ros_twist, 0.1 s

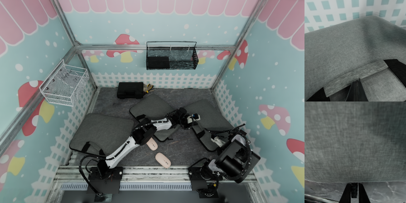R 115 -434 23, 0 -1 -100, 40 -92 1, 8. L 328 -310 46, 0 -94 -34, -100 2 -7, 0. Camera -141 42 896, 63 -2 -78, 0 -100 2

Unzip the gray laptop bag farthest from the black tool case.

right_twist: {linear: {x: -0.017, y: 0.028, z: -0.001}, angular: {x: -0.02, y: 0.02, z: -0.12}}
right_gripper: {position: 0.004}
left_twist: {linear: {x: 0.000, y: -0.001, z: 0.007}, angular: {x: 0.00, y: 0.00, z: 0.00}}
left_gripper: {position: 0.000}
